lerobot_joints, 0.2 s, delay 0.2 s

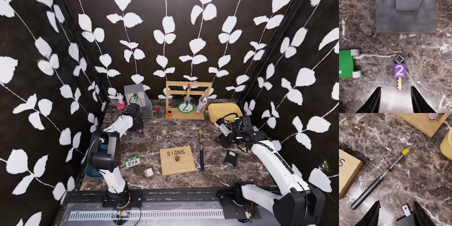R joints 6 63 54 -49 -16 -24, 269 -227 171, 46 33 -82, 57 -82 0, 46. L joints -6 101 71 -36 -7 -18, 412 278 81, 40 7 -91, 22 -98 2, 45. Camera -131 74 873, 64 -2 -77, -1 -100 1
{"right_j1.pos": 6.4, "right_j2.pos": 63.5, "right_j3.pos": 53.6, "right_j4.pos": -48.7, "right_j5.pos": -15.9, "right_j6.pos": -24.3, "right_grip.pos": 49, "left_j1.pos": -5.8, "left_j2.pos": 100.9, "left_j3.pos": 71.1, "left_j4.pos": -35.7, "left_j5.pos": -6.9, "left_j6.pos": -17.9, "left_grip.pos": 48}

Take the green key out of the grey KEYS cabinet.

{"right_j1.pos": 6.4, "right_j2.pos": 63.5, "right_j3.pos": 53.6, "right_j4.pos": -48.7, "right_j5.pos": -15.9, "right_j6.pos": -24.3, "right_grip.pos": 51, "left_j1.pos": -10.2, "left_j2.pos": 82.5, "left_j3.pos": 41.4, "left_j4.pos": 25.4, "left_j5.pos": -19.5, "left_j6.pos": -6.3, "left_grip.pos": 48}
